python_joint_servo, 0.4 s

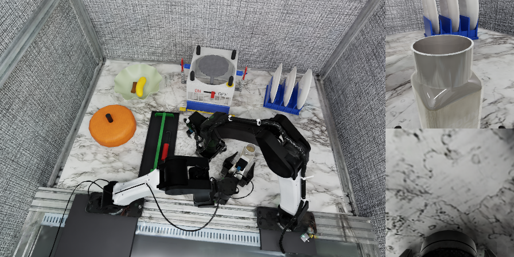R joints 52 116 76 -51 0 0, 227 -23 13, 0 -1 -100, 78 -62 0, 57. L joints -80 143 58 81 -50 -2, 211 -162 37, 86 -51 -5, -51 -86 -3, 74. Camera -161 22 871, 51 3 -86, 9 -100 1
right.servo_j([0.903, 2.030, 1.333, -0.886, -0.002, -0.006])
right.gripper.move(0.057)
left.servo_j([-1.391, 2.502, 1.016, 1.410, -0.870, -0.037])
left.gripper.move(0.074)

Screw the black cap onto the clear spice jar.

right.servo_j([0.903, 2.026, 1.326, -0.864, -0.005, -0.006])
right.gripper.move(0.058)
left.servo_j([-1.382, 2.508, 1.031, 1.425, -0.861, -0.032])
